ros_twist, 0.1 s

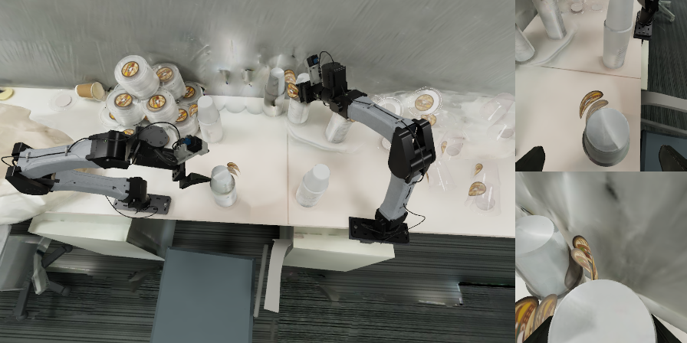R 466 -109 198, 70 49 -52, 57 -82 -1, 67. L 63 170 265, 20 -82 -54, -97 -24 0, 91. Camera -272 -4 984, 42 3 -91, 11 -99 2

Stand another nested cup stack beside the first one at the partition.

right_twist: {linear: {x: 0.000, y: -0.002, z: 0.006}, angular: {x: 0.01, y: -0.02, z: -0.01}}
right_gripper: {position: 0.040}
left_twist: {linear: {x: -0.001, y: -0.002, z: 0.011}, angular: {x: -0.03, y: 0.00, z: -0.02}}
left_gripper: {position: 0.092}
